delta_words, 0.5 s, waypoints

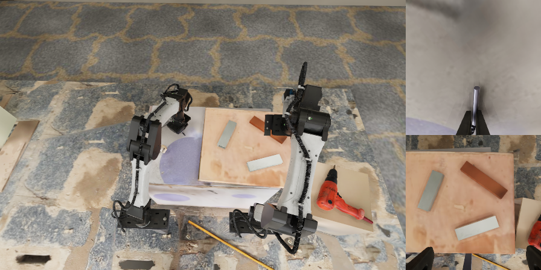R 264 645 386, 4 88 48, 100 -1 -7, 94. L -122 930 536, 0 100 0, 62 0 78, 5. Camera 943, -1 88 48, 100 1 0

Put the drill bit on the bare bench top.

R right 0 L left 2 up 41 near 2 tipnear 1 close 5
